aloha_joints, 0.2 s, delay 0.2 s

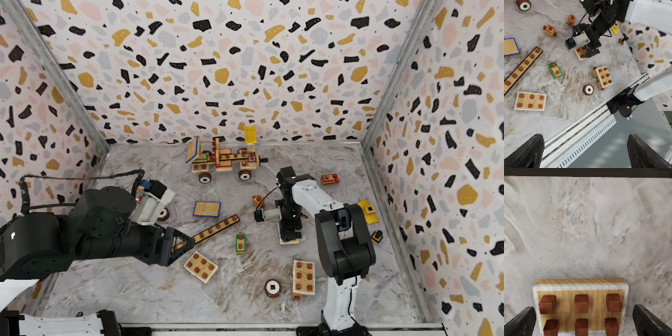R joints 15 109 76 -55 -8 -79, 332 -191 38, 0 14 -99, 100 8 1, 93. L joints -59 69 99 -76 2 -38, 136 64 368, 35 -61 -71, -45 -77 44, 77. Camera -118 -107 907, 63 2 -77, 0 -100 -3
[-1.026, 1.196, 1.725, -1.320, 0.030, -0.669, 0.82, 0.261, 1.910, 1.321, -0.963, -0.134, -1.386, 0.99]

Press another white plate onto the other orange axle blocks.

[-1.026, 1.196, 1.725, -1.320, 0.030, -0.669, 0.83, 0.272, 1.912, 1.303, -0.944, -0.132, -1.371, 1.00]
